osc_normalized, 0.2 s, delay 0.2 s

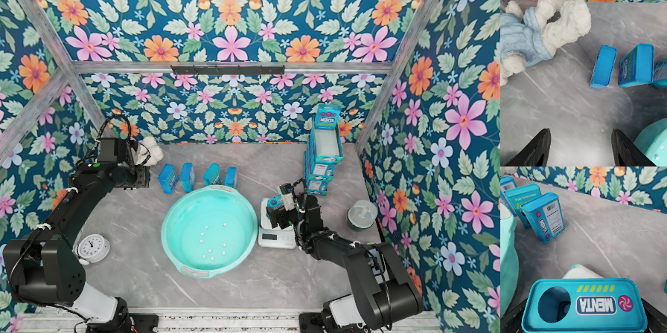R 362 -169 106, 77 42 -47, 48 -88 -1, 92. L 414 306 196, 57 1 -82, 1 -100 -1, 59. Camera -112 -61 905, 63 -1 -78, -1 -100 0

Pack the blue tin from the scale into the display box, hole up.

[-0.002, -0.001, 0.006, 0.000, 0.000, 0.000, -0.54, 0.000, 0.000, 0.000, 0.000, 0.000, 0.000, -0.27]
